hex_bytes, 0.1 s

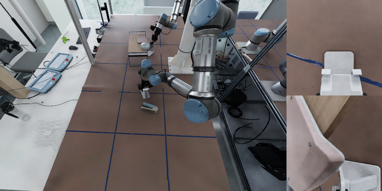R 105 891 1357, -43 71 -56, 43 71 57, 8. L 21 926 695, 0 100 0, 96 0 28, 65. Camera 1007, 0 83 57, 100 0 0

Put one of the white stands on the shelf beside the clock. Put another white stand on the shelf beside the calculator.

7F97F87F6800800800FFD8037FF7B0800800800B8E
